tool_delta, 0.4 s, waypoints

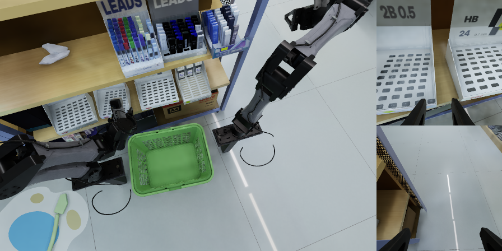R 400 521 626, -24 54 81, 96 -1 30, 92. L -261 765 358, -2 40 92, 100 -6 5, 33. Camera 1168, 0 94 35, 100 0 0

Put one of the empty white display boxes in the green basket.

L505501513497503499499
